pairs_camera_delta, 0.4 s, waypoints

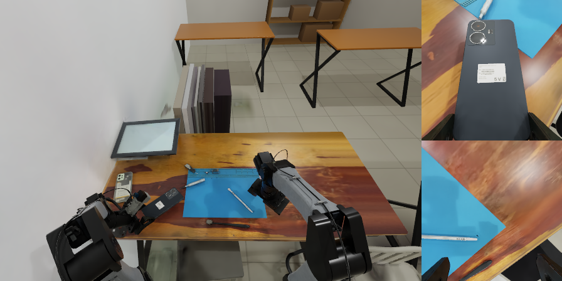R 220 242 769, 13 62 77, 71 48 -51, 92. L -258 297 791, 59 14 79, 66 48 -58, 77. Camera 823, -3 -69 -72

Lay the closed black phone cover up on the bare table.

R: position x=+0 y=+0 z=+0 grip=+1 | L: position x=-53 y=-10 z=+2 rotation rx=+5.2 ry=-3.3 rz=-3.1 grip=-41
